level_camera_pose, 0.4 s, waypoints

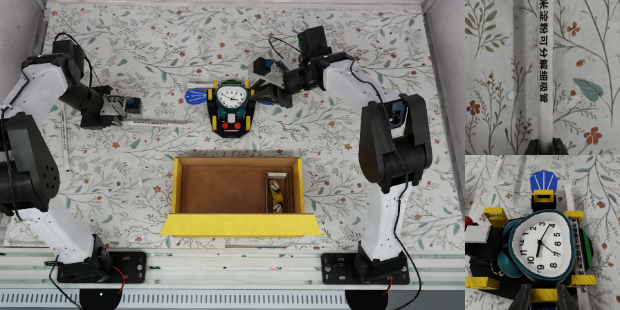R 64 802 430, -83 56 1, 2 0 100, 24. L -281 820 361, 34 94 0, -6 2 -100, 10. Camera 867, 1 95 31, 100 -1 0
R516701358417556501502500600024 L430705340534594500494502400010

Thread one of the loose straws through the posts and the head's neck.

R516701358417556501502500600015 L434705341534594501498502400007
